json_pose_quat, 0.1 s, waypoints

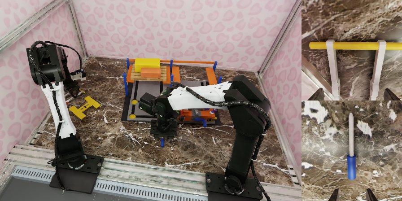R 136 -25 58, 1 0 -100, 8 -100 0, 33. L 363 507 23, -5 3 -100, -46 -89 0, 74. Camera -278 -32 746, 67 10 -74, 15 -99 0
{"right": {"position": [0.136, -0.025, 0.058], "rotation": [0.002, -0.999, -0.040, -0.003], "gripper": 0.033}, "left": {"position": [0.363, 0.507, 0.023], "rotation": [0.009, -0.971, 0.237, 0.026], "gripper": 0.074}}

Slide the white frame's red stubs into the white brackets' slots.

{"right": {"position": [0.136, -0.026, 0.059], "rotation": [-0.001, -0.999, -0.041, -0.002], "gripper": 0.035}, "left": {"position": [0.360, 0.505, 0.015], "rotation": [0.005, -0.971, 0.236, 0.030]}}
